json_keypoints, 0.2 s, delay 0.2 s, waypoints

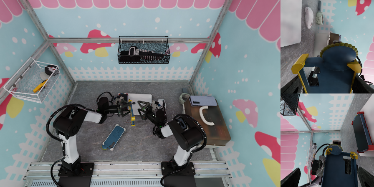R 353 -72 172, 70 72 0, 0 0 -100, 99. L 359 -6 143, 15 -98 -9, 13 -7 99, 80. Camera -115 -71 896, 63 -1 -78, -1 -100 1
{"right": {"points": [269.3, -158.6, 171.5, 352.9, -72.7, 231.3, 352.7, -72.2, 112.3]}, "left": {"points": [340.5, 112.4, 153.6, 365.6, -9.1, 192.3, 352.3, -2.2, 93.3]}}

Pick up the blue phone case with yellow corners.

{"right": {"points": [269.5, -158.9, 171.5, 352.8, -73.0, 232.1, 352.7, -71.9, 112.3]}, "left": {"points": [350.1, 111.5, 174.0, 371.4, -7.0, 219.4, 369.3, -6.6, 126.7]}}
